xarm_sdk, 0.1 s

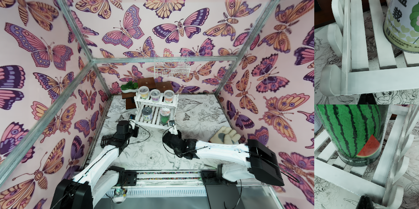R 256 -12 148, 82 17 -54, 21 -98 1, 0. L 308 225 123, 76 -25 -61, -30 -95 1, 0. Camera -51 69 803, 64 0 -77, -1 -100 -1
right.set_servo_cartesian([256.0, -12.4, 147.5, 178.8, -57.1, 13.2])
right.set_gripper_position(0)
left.set_servo_cartesian([307.9, 225.3, 123.4, 179.1, -52.7, -16.9])
left.set_gripper_position(0)

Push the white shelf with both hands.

right.set_servo_cartesian([267.0, -18.8, 137.6, 179.4, -55.5, 14.3])
left.set_servo_cartesian([319.7, 222.0, 133.2, 179.7, -55.3, -17.4])
